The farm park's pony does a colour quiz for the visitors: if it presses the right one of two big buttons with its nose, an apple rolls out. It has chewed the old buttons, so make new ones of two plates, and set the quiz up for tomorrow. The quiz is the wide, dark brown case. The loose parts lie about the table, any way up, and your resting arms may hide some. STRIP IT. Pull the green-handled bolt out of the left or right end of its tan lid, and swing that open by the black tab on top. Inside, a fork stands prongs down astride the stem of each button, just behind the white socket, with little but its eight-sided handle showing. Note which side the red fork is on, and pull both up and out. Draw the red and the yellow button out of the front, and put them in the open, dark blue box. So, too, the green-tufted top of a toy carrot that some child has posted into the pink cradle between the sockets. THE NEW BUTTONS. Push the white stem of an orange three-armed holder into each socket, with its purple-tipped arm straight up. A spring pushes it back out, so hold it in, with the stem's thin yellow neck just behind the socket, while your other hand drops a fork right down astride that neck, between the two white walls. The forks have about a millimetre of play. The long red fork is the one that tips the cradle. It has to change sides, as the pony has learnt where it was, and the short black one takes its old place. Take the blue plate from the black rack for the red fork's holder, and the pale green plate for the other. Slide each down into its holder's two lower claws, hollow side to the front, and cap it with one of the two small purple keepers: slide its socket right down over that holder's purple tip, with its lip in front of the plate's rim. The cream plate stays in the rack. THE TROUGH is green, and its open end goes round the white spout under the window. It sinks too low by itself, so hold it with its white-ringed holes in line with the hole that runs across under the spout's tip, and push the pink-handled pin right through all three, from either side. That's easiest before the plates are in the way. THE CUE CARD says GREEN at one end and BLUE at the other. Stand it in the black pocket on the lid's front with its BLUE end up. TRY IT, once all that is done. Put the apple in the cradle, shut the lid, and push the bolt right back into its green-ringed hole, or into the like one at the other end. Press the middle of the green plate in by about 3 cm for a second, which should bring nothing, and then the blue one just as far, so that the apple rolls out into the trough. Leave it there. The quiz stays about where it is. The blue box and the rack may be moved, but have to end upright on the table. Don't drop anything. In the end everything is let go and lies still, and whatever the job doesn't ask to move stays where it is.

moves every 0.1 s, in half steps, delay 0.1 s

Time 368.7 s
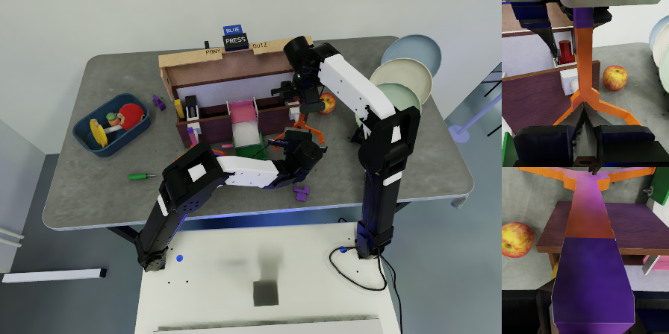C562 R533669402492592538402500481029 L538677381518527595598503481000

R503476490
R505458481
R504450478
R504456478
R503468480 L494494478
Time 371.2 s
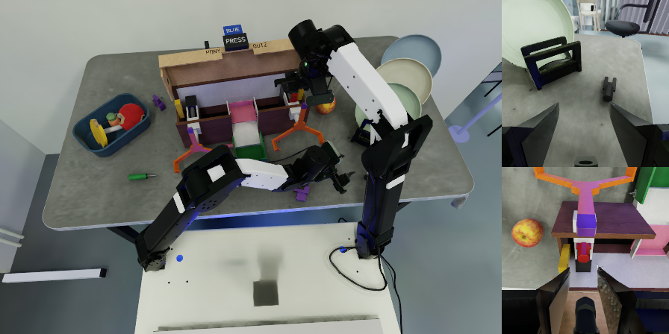C562 R535655396492592538402499481029 L579692352587538530531502405059

L524526468499524504500
L520524470498520503500
L521522473499520502500
L521524473498520503500
L516524472498520503500
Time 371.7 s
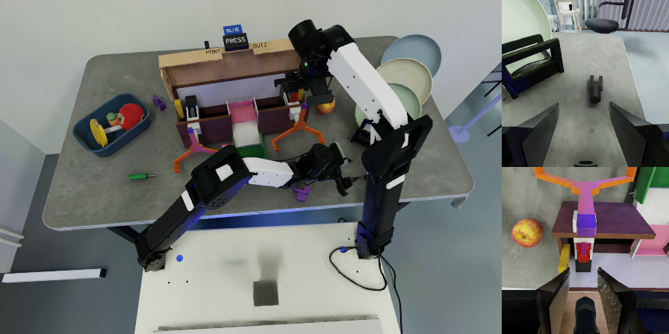C562 R535655396492592538402499481029 L584695350590539518519502402059

L516522472498518503500
L516522472499518502500
L516524472498516503500
L512522474498516503500
L508516476499512504500
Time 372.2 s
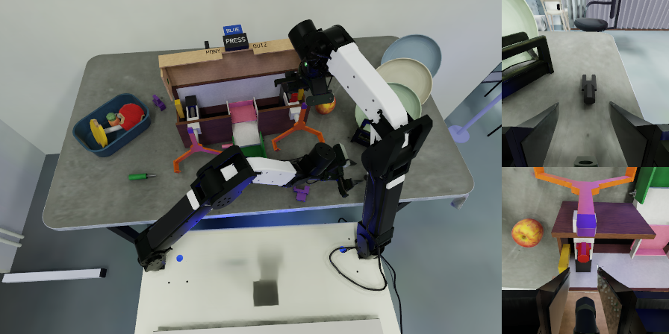C562 R535655396492592538402499481029 L587698348592538511511501401059

L504514478500510503500
L504512478499508502500
L504512478499508502500
L504512478498506503500
L503510482
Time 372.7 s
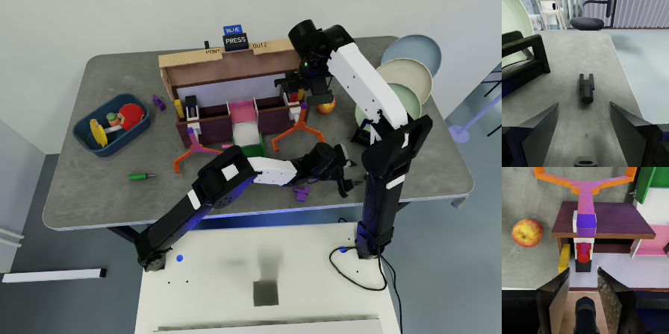C562 R535655396492592538402499481029 L587698348592539509509501400059

L503506487
L500504493
hold
hold
L518510503500500500478
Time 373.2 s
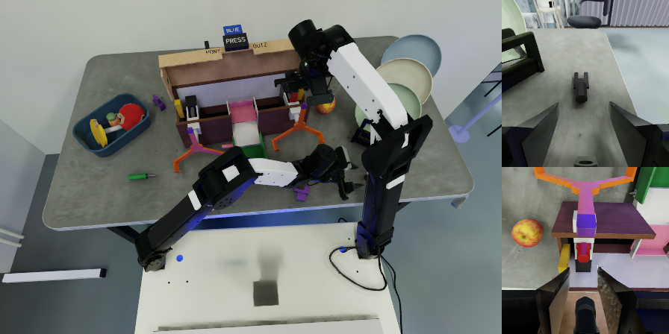C562 R535655396492592538402499481029 L587699346592540507508501400059

L531516509500498500478
L534518508500498500487
L519510505
L515504507
L517502508
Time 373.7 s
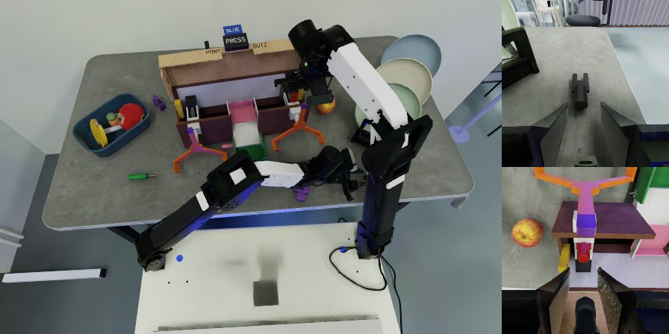C562 R535655396492592538402499481029 L593702347592539507507501400038

L518506506
L516508505
L515506504
L514504505
L515504504
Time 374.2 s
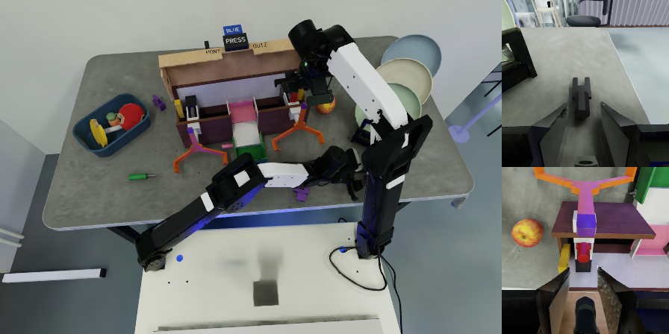C562 R535655396492592538402499481029 L597704347592539507507502400038

L511504506
L505502504
L502500504
L501498506500496500462
L499498504500496500462
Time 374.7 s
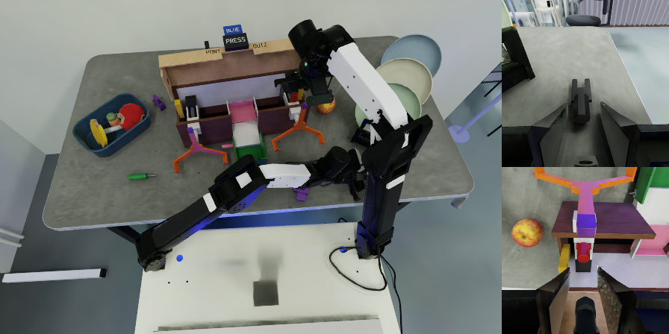C562 R535655396492592538402499481029 L598704347592540507507502400025

L500500503500498500476
L500500503500498500484
L500500503500498500484
L500500503500498500484
L500500500
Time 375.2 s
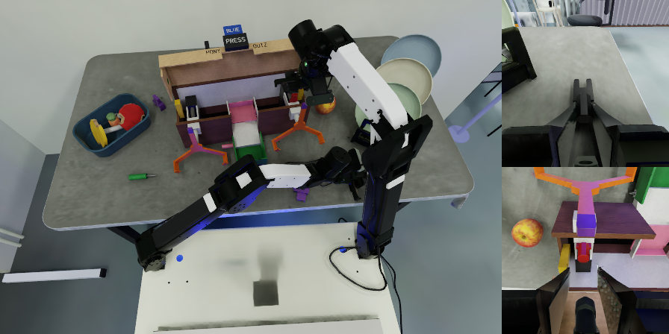C562 R535655396492592538402499481029 L598704348591540508508502400018

hold
hold
hold
L490472500502502504490
L480444500507504508490
L480438500507504508490
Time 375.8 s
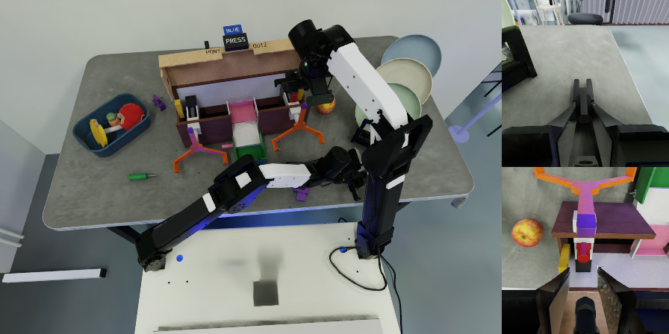C562 R535655396492592538402499481029 L596702347590543508508502400017

L461446505516508512490
L436472504521512521490
L446486504518510519490
L448480503518512516490
L437478500520512520490
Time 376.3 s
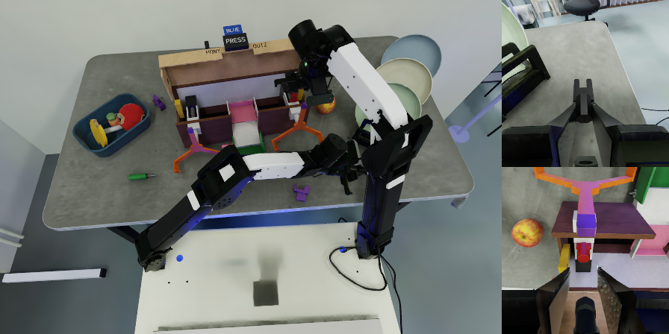C562 R535655396492592538402499481029 L586694348585552508501514401017

L439478501519512517490
L438474505521512516490
L429480504521512519490
L431480505518512519490
L431476508519512517490
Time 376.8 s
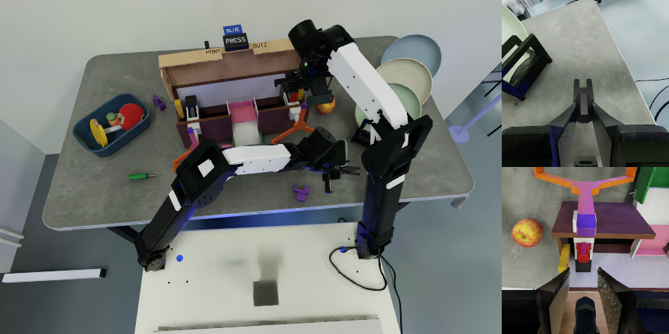C562 R535655396492592538402499481029 L570690349577563509489527404017

L427478507520512520490
L428480505520512520490
L428476508520514520490
L424476507520514520490
L426478508518512519490
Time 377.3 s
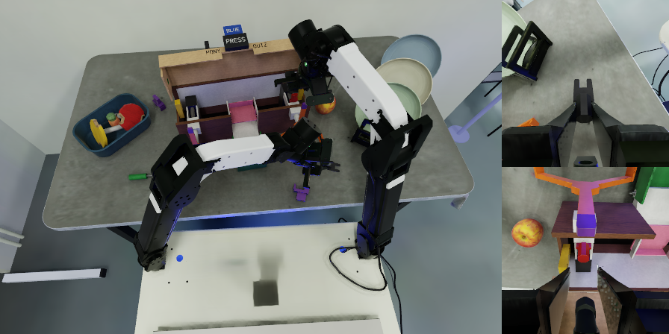C562 R535655396492592538402499481029 L553686350567573512475538411017

L427478510517514521490
L424476510517514521490
L426476508517514521490
L427474510517514521490
L424474510516516522490
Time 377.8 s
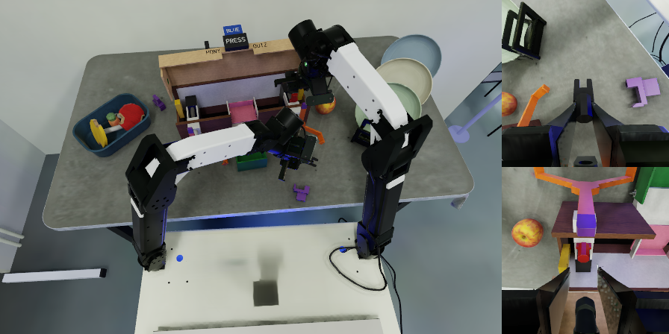C562 R535655396492592538402499481029 L537681353556581517461544419017

L424476510514514521490
L424474510514514521490
L424474510516516522490
L427474510514516521490
L426472511514516521490
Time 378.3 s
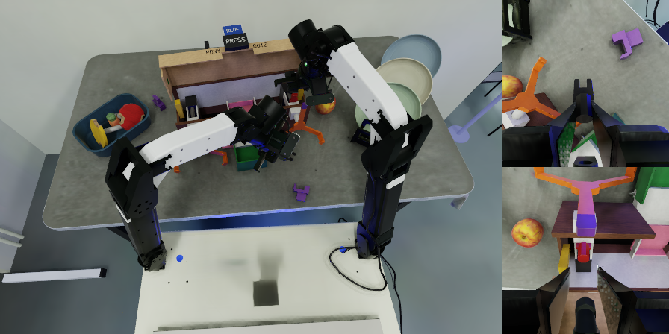C562 R535655396492592538402499481029 L520675357544587521446545429017

L425470513514516521490
L427470512514516521490
R481500508501508508500 L429470514513516523490
R459498517503516515500 L426468514513516523490
R449500521503518520500 L426470514511516521490
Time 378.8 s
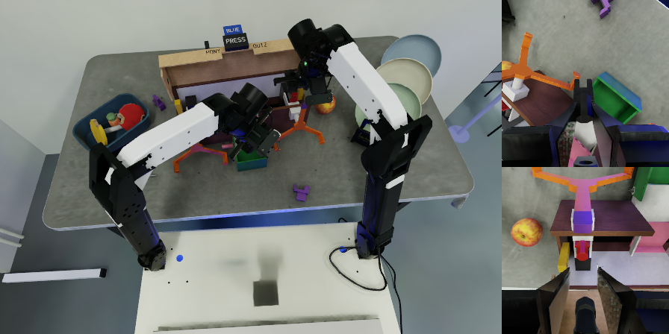C562 R532654398490591540401496485029 L503670362531591527432541440017

R447504520503520520496 L427468517511516521490
R449504517503522522500 L427468520510518523490
R451504518503524522500 L430468519510518523490
R451504515503522522500 L429470521510518523490
R452506514503522522500 L429470524509518524490
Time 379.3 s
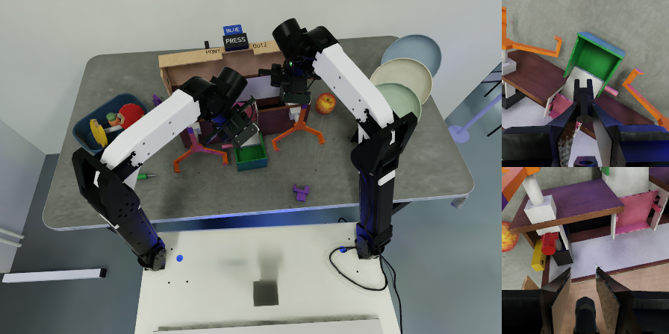C562 R521654401484588545402482501026 L487663369519593532419533452017

R452506514503522522500 L428470525509518524490
R453508509501524521494 L429474527507518523490
R455510506501524521494 L428482528505518524490
R455506506504522521500 L430484529505518524490
R452506504503526525500 L431490531503520525490
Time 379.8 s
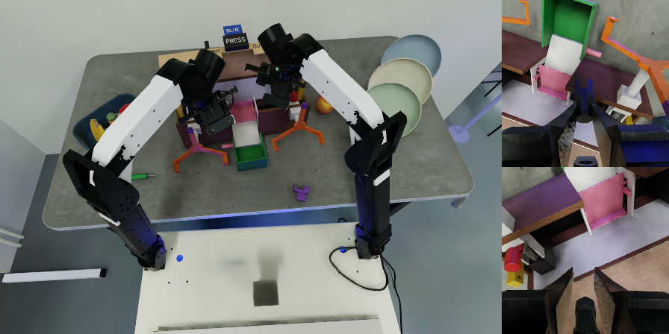C562 R510655402479584550407467516021 L470657378506592538409521463017

R450504500503530530500 L432498533502522527490
R464504500503522522500 L454502520501516518490
R465498496503522525495 L461506515499514517490
R464498490504524528495 L465508516499514514490
R470496493503520522500 L469508514499510512490
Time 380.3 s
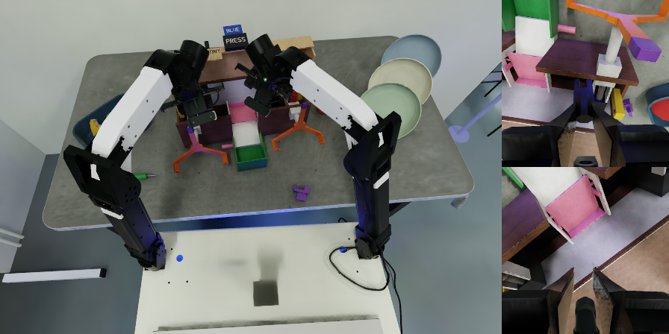C562 R502657400475579556419452532017 L459658385497592539404508474017

R470496490503518522500 L476506509500510510490
R474498488502520524500 L481506508500508510490
R476498489502520524500 L478510509498508509490
R479496494502512517500 L485508503498506506490
R485496496502510514494 L488504499499504504490
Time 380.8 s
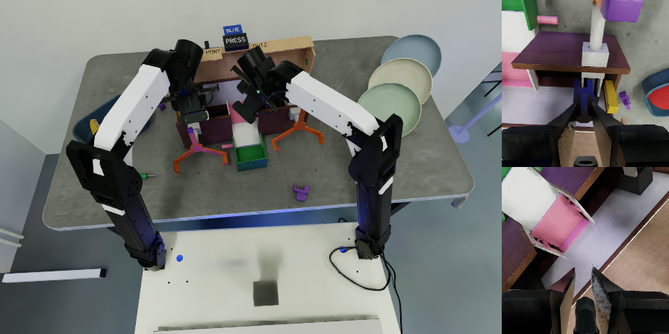C562 R496658397472575559430441541017 L455660388493592539402502479017

R488498493502510514494 L492502497
R486498492501512516500 L491502498498504503490
R484496491501510516500 L490502500
R486496492501510516500 L490504497496504505490
R488496493502510514500 L492502497
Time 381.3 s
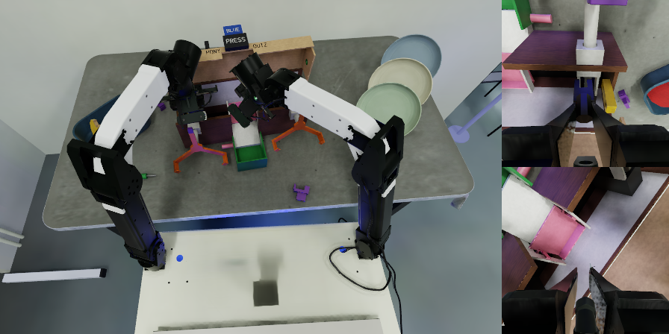C562 R494659394471573561438437547012 L453661389492592539402500480017

R490494497501508511500 L492498497
R492494501501504508500 L494498495
R496494505501502506500 L495498494
R496494505 L498498493
R495496504 L498498493
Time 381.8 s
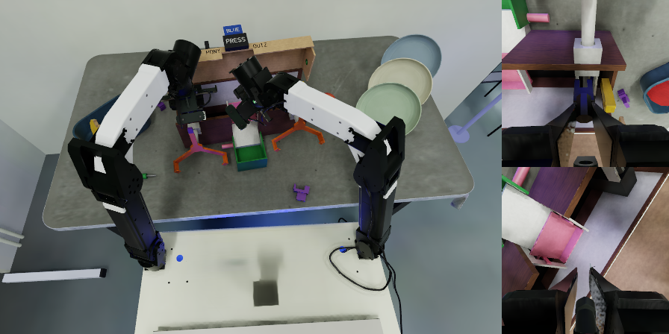C562 R493659394470572562442434548012 L453661389492592539402499481018

R496496502 L495498494
R496496502 L496498495
R497498500 L498498496
L500498497
hold
R491504486500510513500 L497500500502502501490
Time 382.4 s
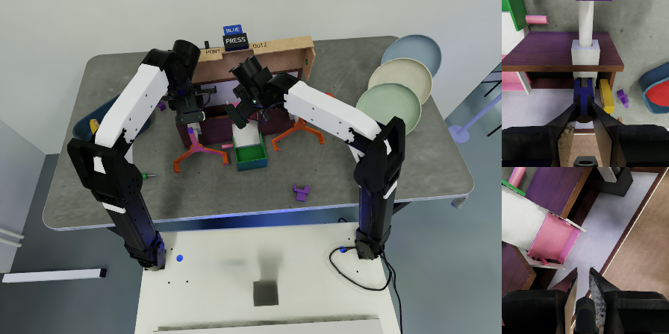C562 R493658394469572562443433548012 L453661389491592538402499481018

R483508469499520524500 L495504504
R478508460498526532500 L495504504
R478506460499530534500 L498502503
R481508465499532534500
R481508465499532537500
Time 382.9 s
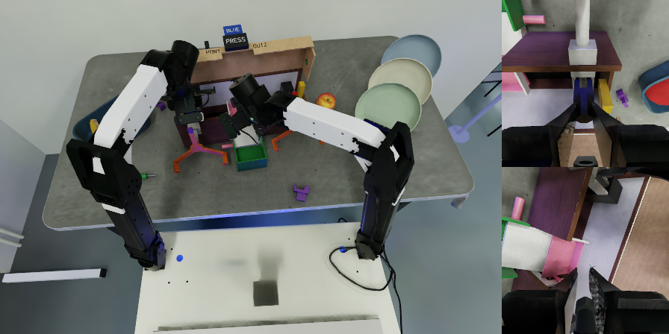C562 R489661385466566567468425558012 L452661389491592539402498482018

R482506468499530537494
R479504469499530537494
R477502470498532536500
R477502470498532536500
R476502472498532536496
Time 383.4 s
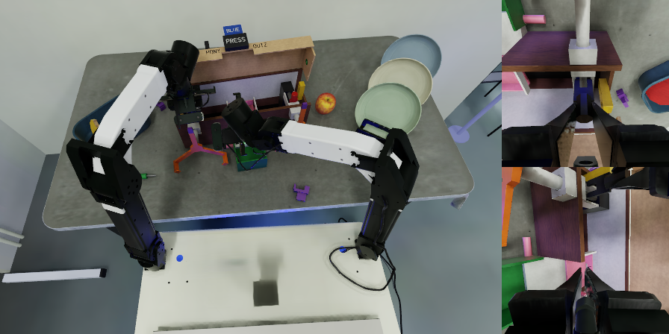C562 R483664376465559573502422563002 L452662389491592539402498482018

R473504472499530537500
R473504472499530537500
R473508472498530536500
R475508471496528538500
R476508469496526538500
